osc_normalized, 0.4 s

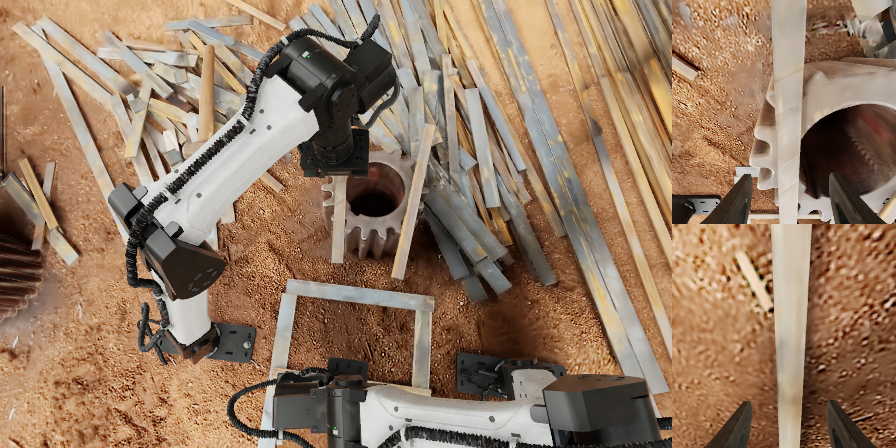R -47 10 33, -1 7 -100, 100 -1 -1, 54. L 312 51 186, 5 -4 -100, 7 -100 4, 54. Camera 49 -5 727, 29 9 -95, 12 -99 -6

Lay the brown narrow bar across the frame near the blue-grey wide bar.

[0.376, -0.263, 0.374, -0.023, 0.024, -0.437, -0.14, 0.002, 0.000, -0.051, 0.008, 0.010, 0.000, -0.14]
